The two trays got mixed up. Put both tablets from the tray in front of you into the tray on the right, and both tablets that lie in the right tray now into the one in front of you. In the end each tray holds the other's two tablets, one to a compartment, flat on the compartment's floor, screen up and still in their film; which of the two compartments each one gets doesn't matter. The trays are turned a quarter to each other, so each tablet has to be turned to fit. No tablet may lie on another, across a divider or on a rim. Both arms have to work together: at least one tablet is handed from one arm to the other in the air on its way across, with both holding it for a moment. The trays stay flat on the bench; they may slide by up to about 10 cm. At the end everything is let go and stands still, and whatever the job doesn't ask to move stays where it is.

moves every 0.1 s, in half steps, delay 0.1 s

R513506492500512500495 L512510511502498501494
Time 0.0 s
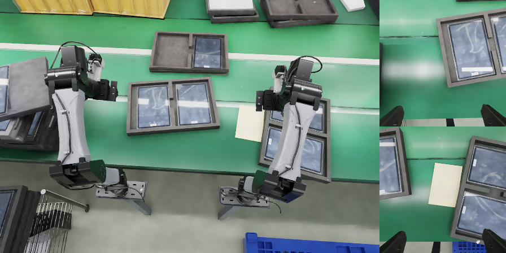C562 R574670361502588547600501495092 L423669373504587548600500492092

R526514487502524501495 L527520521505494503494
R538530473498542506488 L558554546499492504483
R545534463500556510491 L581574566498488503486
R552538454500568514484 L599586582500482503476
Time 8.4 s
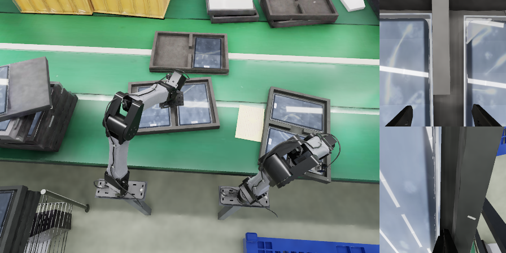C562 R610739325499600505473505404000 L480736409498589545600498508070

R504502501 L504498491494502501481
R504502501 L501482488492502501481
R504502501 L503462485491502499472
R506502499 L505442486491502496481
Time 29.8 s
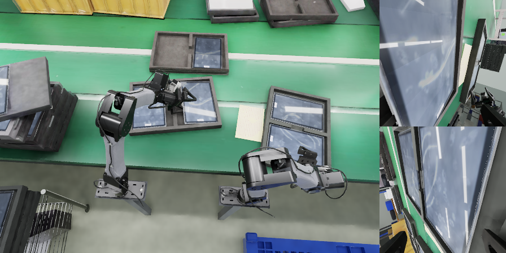C562 R617725332521559578486581443090 L504727398585552508552415505092

R495506497 L555494485495506479500
R495506497 L545500481487504484500
R494506498 L534470490495504482500
R494506498 L527440500504504481500
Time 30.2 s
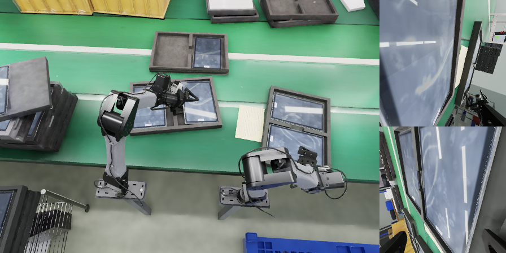C562 R617725332521559578486581443090 L506727399587549509548413509092

R495506497 L530436499505506482500
R495506497 L534432500508508481500
R495506497 L534432500508508481500
R495506497 L534434500510508482500
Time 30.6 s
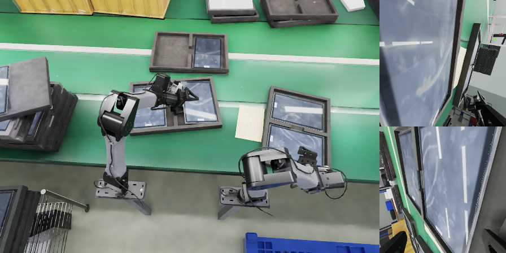C562 R617725332521559578486581443090 L506727399587548510547413511092

R495506497 L533434499510508482500
R495506497 L533434499510510482500
R494506498 L533434499510510482500
R495506497 L533434499510510482500
R495506497 L533434499510510482500
R494506498 L533434499510510482500
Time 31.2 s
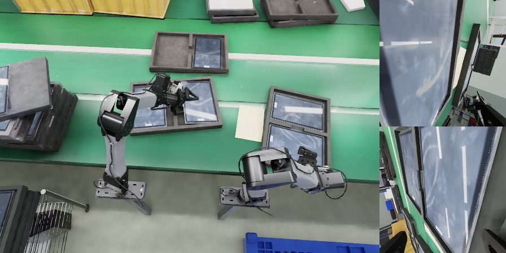C562 R617725332521558578487581443090 L506727399587548510547413512092

R494506498 L533436499511510484500
R495506497 L527442500513508485500
R495506497 L518458503512506489500
R495506497 L504478508508500496500
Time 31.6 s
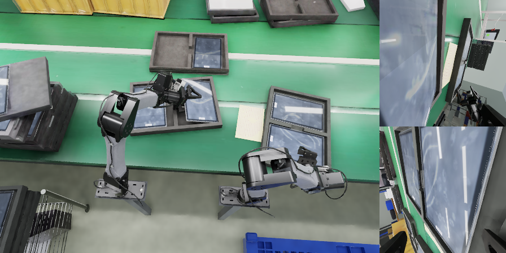C562 R617725332521558578487581443090 L510721398591542506541409509092

R495506497 L498492510507498500500
R495506497 L496496512506496502500
R494506498 L496496512506496502500
R494506498 L496496512506496502500
R495506497 L496496512506496502500
R495506497 L496496512506496502500
R495506497 L496496512506496502500
R495506497 L496496512506498502500
R495506497 L498496510508498503500
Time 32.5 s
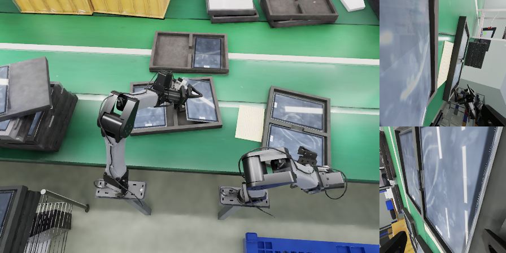C562 R617725332521558578487581443090 L511719398591540506540409508092

R495506497 L496496509506498502500
R495506497 L495500511506496502500
R495506497 L495500511506496502500
R495506497 L495500511506496502500
R495506497 L485520511504494508483
